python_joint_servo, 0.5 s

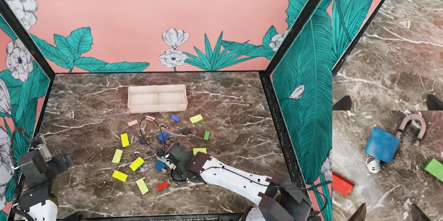R joints 52 92 53 -36 -1 -3, 202 -52 41, 17 22 -96, 81 -58 1, 55. L joints 21 46 30 -26 1 0, 246 411 138, 68 30 -67, 41 -91 0, 91. Camera -10 3 920, 49 -2 -87, -3 -100 0
right.servo_j([0.912, 1.597, 0.925, -0.622, -0.009, -0.058])
right.gripper.move(0.055)
left.servo_j([0.361, 0.798, 0.526, -0.456, 0.011, -0.004])
left.gripper.move(0.091)

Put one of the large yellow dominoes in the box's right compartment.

right.servo_j([0.836, 1.461, 0.895, -0.722, -0.034, -0.156])
left.servo_j([0.361, 0.798, 0.526, -0.454, 0.011, -0.004])
